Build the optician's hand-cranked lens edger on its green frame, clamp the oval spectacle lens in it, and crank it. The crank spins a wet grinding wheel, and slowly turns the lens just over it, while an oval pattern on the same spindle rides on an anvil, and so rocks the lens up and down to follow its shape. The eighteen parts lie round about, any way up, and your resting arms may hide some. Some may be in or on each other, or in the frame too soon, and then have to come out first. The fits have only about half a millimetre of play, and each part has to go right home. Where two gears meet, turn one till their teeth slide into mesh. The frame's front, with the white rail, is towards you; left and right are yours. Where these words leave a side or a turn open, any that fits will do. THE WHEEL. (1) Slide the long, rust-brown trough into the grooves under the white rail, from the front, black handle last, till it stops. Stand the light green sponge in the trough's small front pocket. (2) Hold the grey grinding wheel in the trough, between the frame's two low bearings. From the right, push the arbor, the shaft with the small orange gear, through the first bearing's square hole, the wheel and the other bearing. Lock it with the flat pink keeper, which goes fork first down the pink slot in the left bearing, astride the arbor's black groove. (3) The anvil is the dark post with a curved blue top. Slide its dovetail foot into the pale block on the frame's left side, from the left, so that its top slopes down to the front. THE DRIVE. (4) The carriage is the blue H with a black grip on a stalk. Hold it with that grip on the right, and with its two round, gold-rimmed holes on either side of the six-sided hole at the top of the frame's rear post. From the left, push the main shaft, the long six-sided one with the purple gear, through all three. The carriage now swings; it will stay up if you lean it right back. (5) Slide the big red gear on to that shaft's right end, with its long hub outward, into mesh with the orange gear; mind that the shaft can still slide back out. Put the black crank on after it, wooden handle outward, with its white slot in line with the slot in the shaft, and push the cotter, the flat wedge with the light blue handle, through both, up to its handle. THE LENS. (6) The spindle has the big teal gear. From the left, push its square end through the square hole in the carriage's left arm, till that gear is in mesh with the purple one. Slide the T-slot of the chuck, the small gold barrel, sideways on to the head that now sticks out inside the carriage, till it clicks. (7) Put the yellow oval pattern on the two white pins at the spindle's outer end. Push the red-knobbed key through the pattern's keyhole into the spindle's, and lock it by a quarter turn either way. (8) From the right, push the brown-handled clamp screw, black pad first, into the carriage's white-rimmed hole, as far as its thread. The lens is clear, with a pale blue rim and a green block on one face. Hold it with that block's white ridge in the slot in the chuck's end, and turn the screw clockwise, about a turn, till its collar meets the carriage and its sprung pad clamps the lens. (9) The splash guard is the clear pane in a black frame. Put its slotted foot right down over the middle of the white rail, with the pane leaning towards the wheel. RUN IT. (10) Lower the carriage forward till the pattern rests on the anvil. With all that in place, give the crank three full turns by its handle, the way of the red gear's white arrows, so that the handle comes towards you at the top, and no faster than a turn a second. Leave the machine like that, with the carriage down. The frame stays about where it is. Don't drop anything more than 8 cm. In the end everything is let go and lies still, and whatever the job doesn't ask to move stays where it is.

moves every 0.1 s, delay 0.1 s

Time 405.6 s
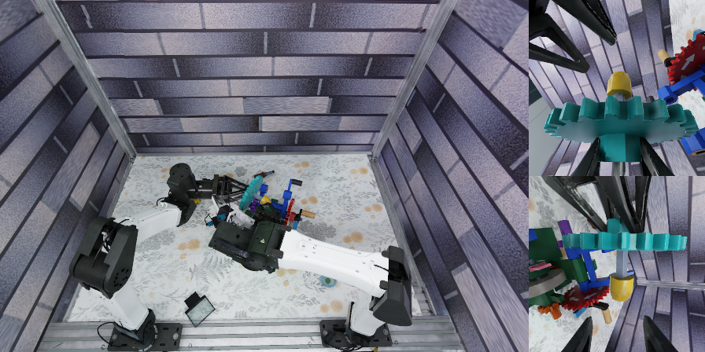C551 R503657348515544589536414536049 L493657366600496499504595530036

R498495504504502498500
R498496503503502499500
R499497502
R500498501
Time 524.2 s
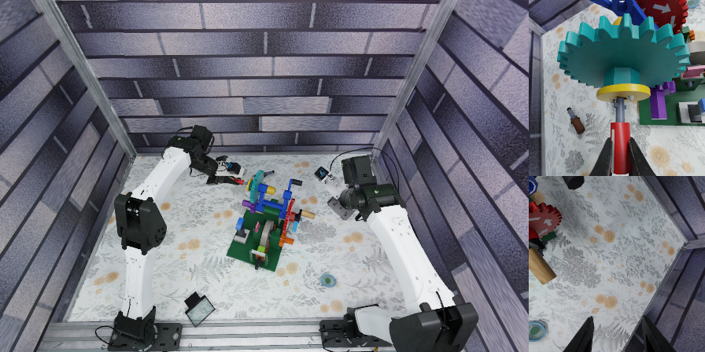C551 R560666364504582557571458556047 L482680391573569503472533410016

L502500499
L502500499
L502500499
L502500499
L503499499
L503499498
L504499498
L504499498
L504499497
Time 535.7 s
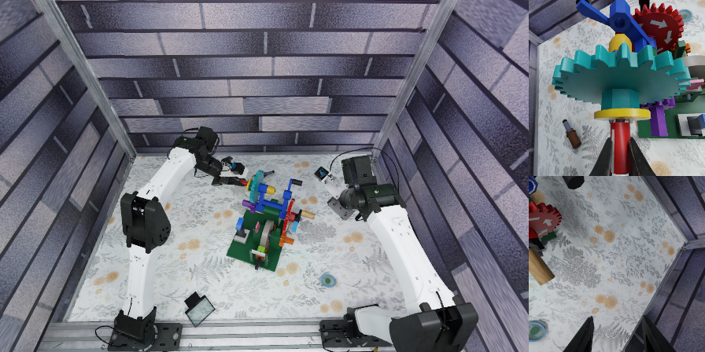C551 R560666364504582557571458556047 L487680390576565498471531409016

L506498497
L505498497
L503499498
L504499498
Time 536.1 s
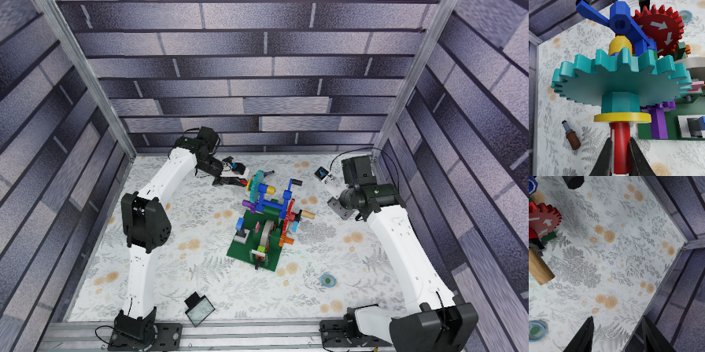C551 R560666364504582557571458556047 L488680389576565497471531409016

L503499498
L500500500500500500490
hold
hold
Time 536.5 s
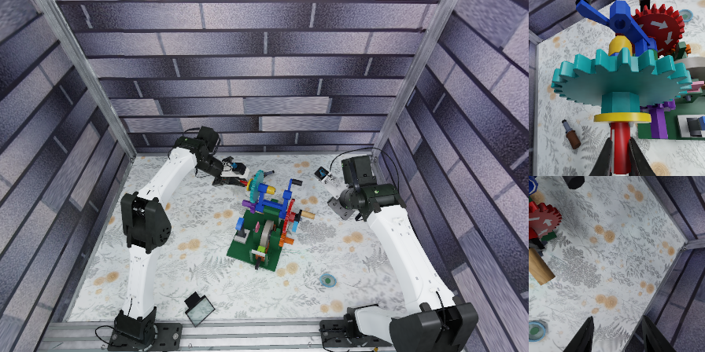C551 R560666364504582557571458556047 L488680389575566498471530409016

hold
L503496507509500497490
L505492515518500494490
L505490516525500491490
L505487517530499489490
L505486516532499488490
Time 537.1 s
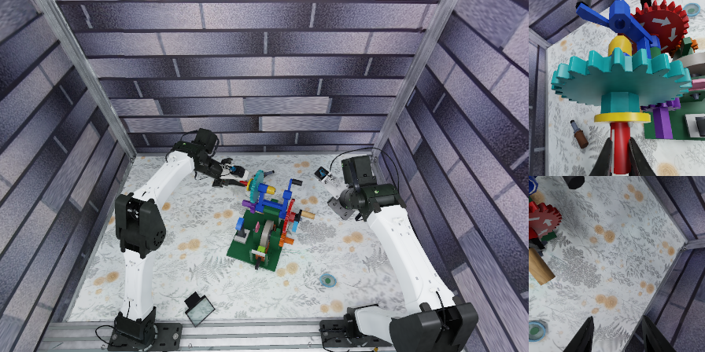C551 R560666364504582557571458556047 L488680390578562507472544415016

L505485515532499488490
L504484514532499488490
L504484513532500488490
L503483512532499488490
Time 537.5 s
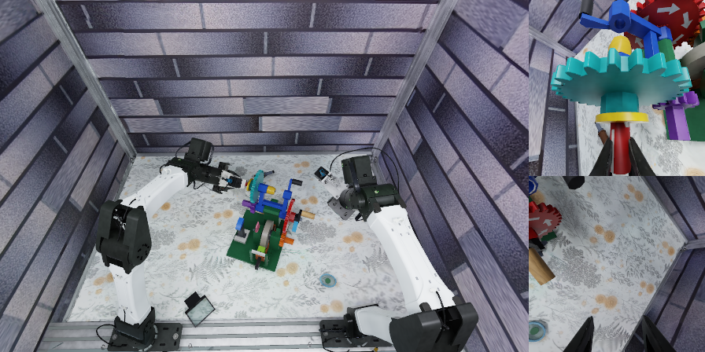C551 R560666364504582557571458556047 L488680390583552521477566428016

L503482511531499488490
L502481510532499488490
L502480509532499488490
L501479507532499488490
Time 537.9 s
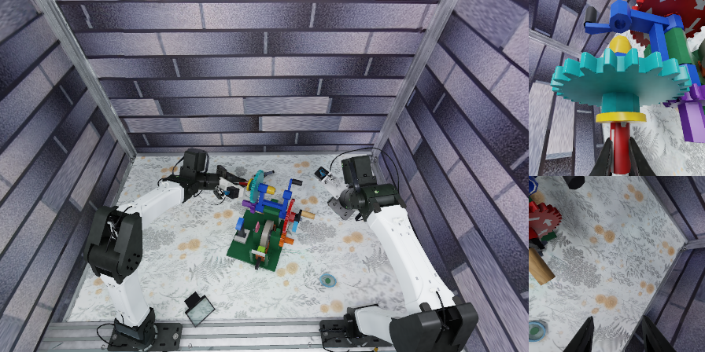C551 R560666364504582557571458556047 L488679390587537533484583447016

L501479506532499488490
L500478505532499488490
L500478503532499488490
L499478502532498488490
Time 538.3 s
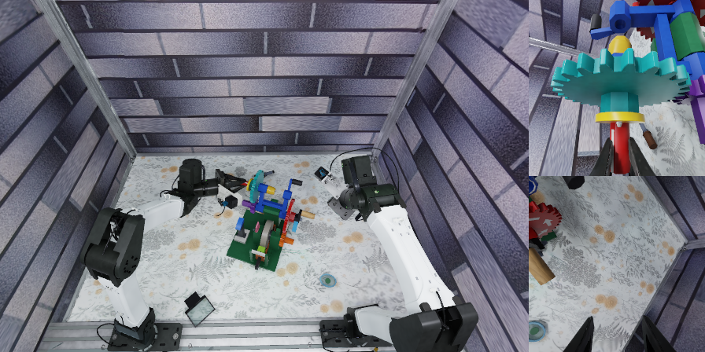C551 R560666364504582557571458556047 L488679390589521540492595469016

L499478501532499487490
L499479500532499487490
L498480499531499487490
L498482498529499488490
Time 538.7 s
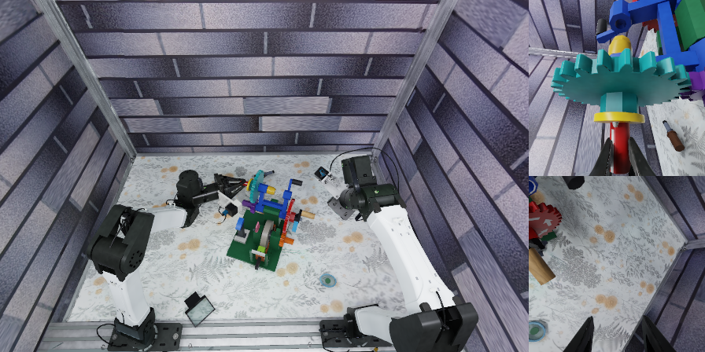C551 R560666364504582557571458556047 L488679390590503544501600492016

L498484497527499489490
L498487497524499490490
L498490497521499491490
L498492497517499493490
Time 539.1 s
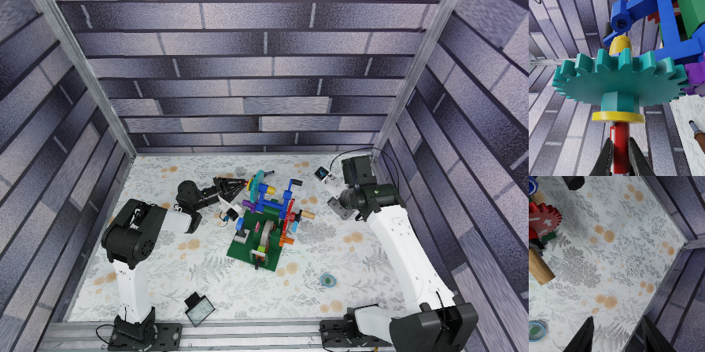C551 R560666364504582557571458556047 L488678390590487543508599513016

L499494497514499494490
L499497498510500496490
L500500499507500497490
L500499500505500498490
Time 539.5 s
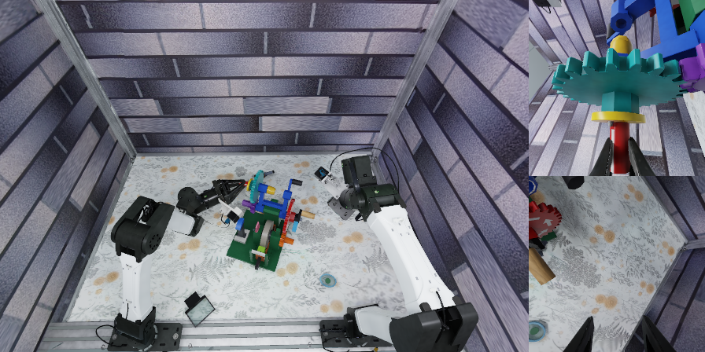C551 R560666364504582557571458556047 L488678390589480542511597522016

L500499500503500498490
hold
hold
hold
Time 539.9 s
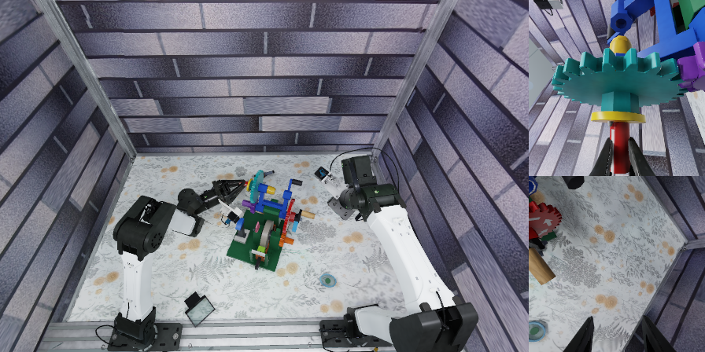C551 R560666364504582557571458556047 L488678390588479542512596524016

hold
hold
hold
hold
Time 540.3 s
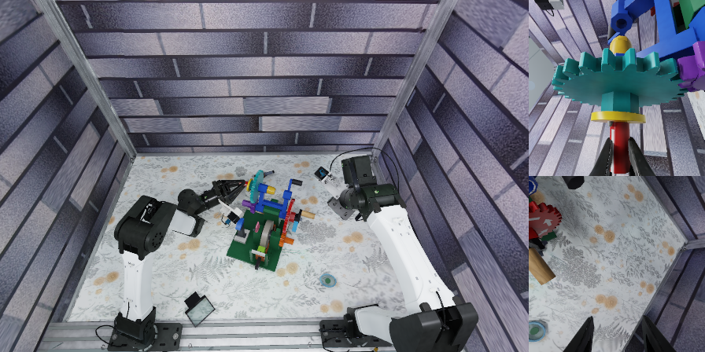C551 R560666364504582557571458556047 L488678390588478541513596525016

hold
hold
L500499500500500500522
L500499500500500500522
L500499501500500500518
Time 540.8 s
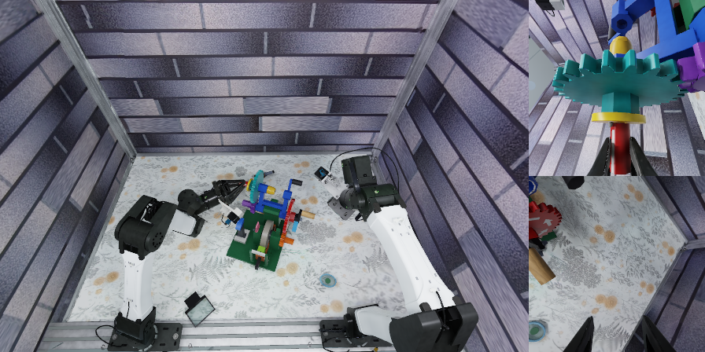C551 R560666364504582557571458556047 L489678389589477540513596525036

L497500503
L495500504
L495501504
L497501503
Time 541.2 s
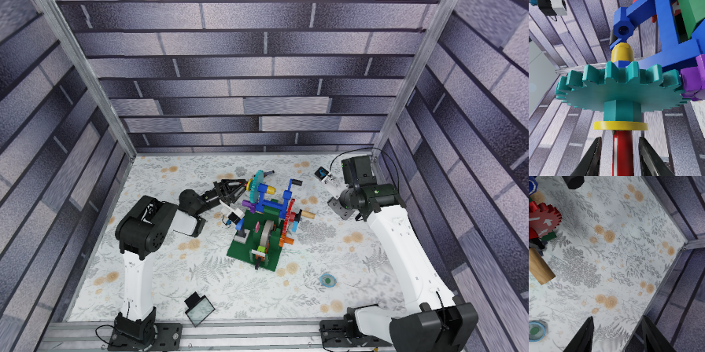C551 R560666364504582557571458556047 L489678389589477539514596525036

L498501502
L498501502
L498501502
L491503499
L485504497
L483505495
L485504492499500503500
L492499491
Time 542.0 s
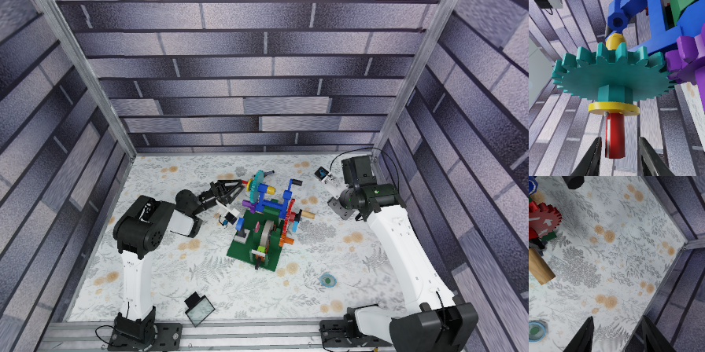C551 R560666364504582557571458556047 L485681390588480542511597522036

L496494491
L499491492503501500500
L499491493503501500500
L499490493503501500500
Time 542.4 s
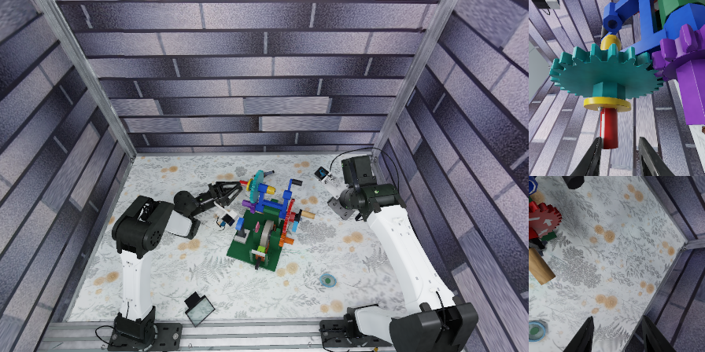C551 R560666364504582557571458556047 L484682389589481542511597521036

L499490493503501500500
L499491495503500500500
L499493497
L499498499
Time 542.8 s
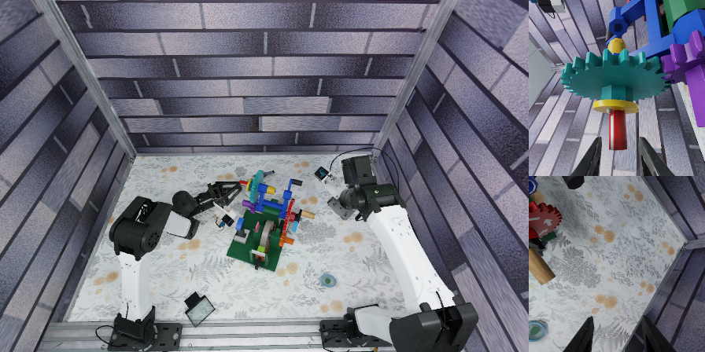C551 R560666364504582557571458556047 L484679388589480541511597523036

hold
hold
hold
R487504499501489503500 L487503502491492499500
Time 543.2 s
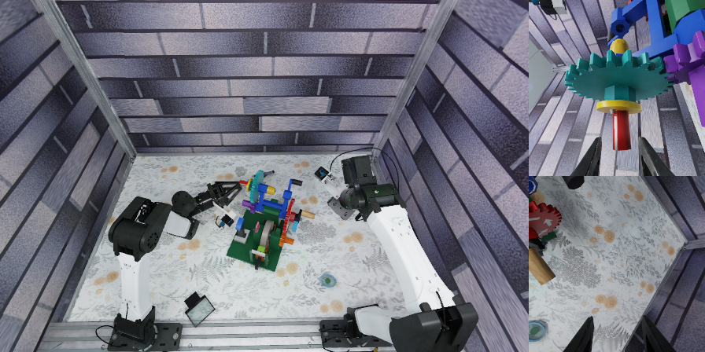C551 R560666364504582557571458556047 L484679388589480541511596524036

R474509498501478506500 L473505503481483497500
R465516495500469508500 L455507497471474497500
R460518492500464510500 L443506495464468496500
R463518492501466510500 L437510489460465496500
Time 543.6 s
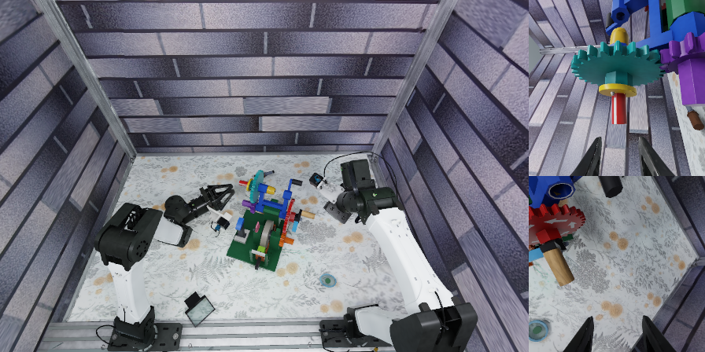C551 R553671362487584553560463571047 L473679384580489560509599507036

R466517492501469510500 L435517486457464496500
R471513493501474509500 L435523482456464496500
R475510494501477508500 L435528478454464497500
R482509496500483506500 L438526477457466496500
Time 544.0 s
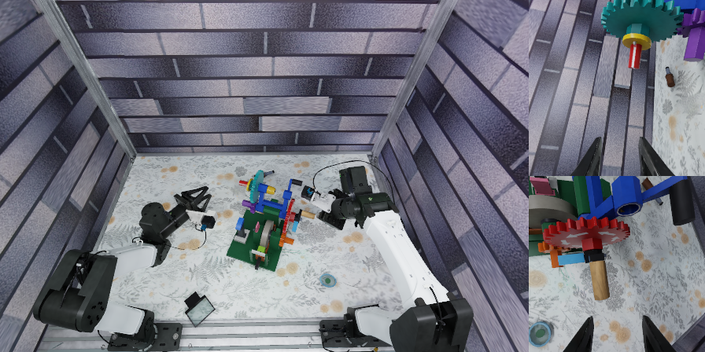C551 R546676359468583547542468585047 L453673377555507584516597482036

R486511497498488504500 L441524475459468496500
R491510498498493503500 L448521478463472496500
R493507498498495503500 L454511482469475496500
R494505498499496503500 L463502487476479496500
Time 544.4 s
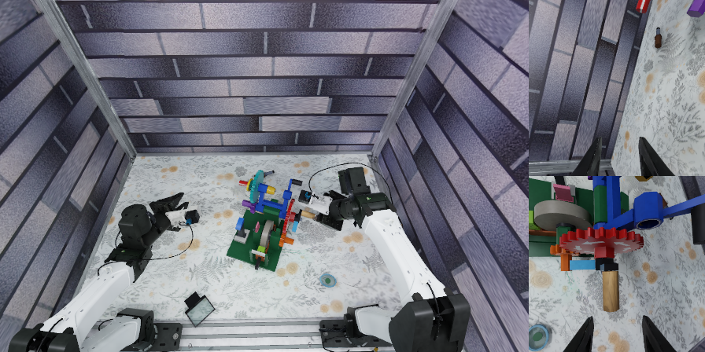C551 R544678358464582544536469588047 L436672370529529591528588462036

R495504498499497503500 L469499488481483496500
R496504499499498502500 L477496493487487496500
R496504498498498502500 L482490497492490497500
R497503499 L491491499496494497500
